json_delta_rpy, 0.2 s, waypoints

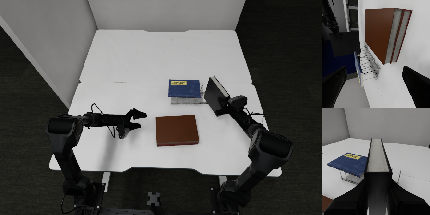R 444 -321 198, 89 40 -22, 41 -91 -1, 27. L 343 95 124, 24 -88 -40, -10 39 -92, 98. Camera -119 -43 964, 55 4 -84, 4 -100 -2

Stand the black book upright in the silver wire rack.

{"right": {"position": {"x": 8.3, "y": 30.9, "z": 1.3}, "rotation": {"roll": 0.0, "pitch": -0.2, "yaw": -16.3}, "grip": 0.00}, "left": {"position": {"x": -0.3, "y": -0.3, "z": 0.0}, "rotation": {"roll": -0.1, "pitch": -0.5, "yaw": 0.3}}}
